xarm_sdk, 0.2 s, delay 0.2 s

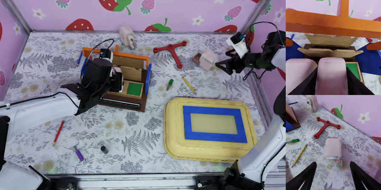R 493 -380 101, 57 55 -62, 70 -71 1, 80. L 400 94 109, 76 -21 -62, -19 -98 10, 56. Camera 0 -3 696, 47 -3 -88, -2 -100 3
right.set_servo_cartesian([493.0, -380.4, 101.1, 178.7, -52.0, 45.8])
right.set_gripper_position(756)
left.set_servo_cartesian([400.2, 93.6, 108.7, 171.1, -51.5, -4.0])
left.set_gripper_position(527)

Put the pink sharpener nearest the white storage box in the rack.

right.set_servo_cartesian([493.2, -380.4, 101.3, 178.8, -51.9, 45.7])
right.set_gripper_position(746)
left.set_servo_cartesian([398.7, 90.5, 103.7, 170.6, -51.7, -3.5])
left.set_gripper_position(137)
